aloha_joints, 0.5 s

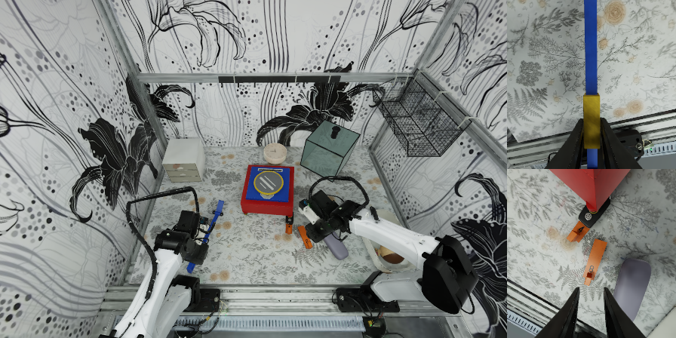R joints 38 78 50 -49 -2 6, 209 -137 94, 18 17 -97, 53 -85 -5, 36. L joints -9 45 35 -69 1 8, 131 290 93, 20 -2 -98, -28 -96 -4, 20. Camera -137 80 901, 63 1 -77, 0 -100 -1
[-0.152, 0.779, 0.608, -1.207, 0.018, 0.146, 0.21, 0.671, 1.357, 0.878, -0.854, -0.037, 0.110, 0.38]

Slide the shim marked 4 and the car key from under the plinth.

[-0.121, 0.763, 0.721, -1.467, 0.012, 0.584, 0.04, 0.939, 1.536, 0.932, -0.672, 0.305, 0.737, 0.37]
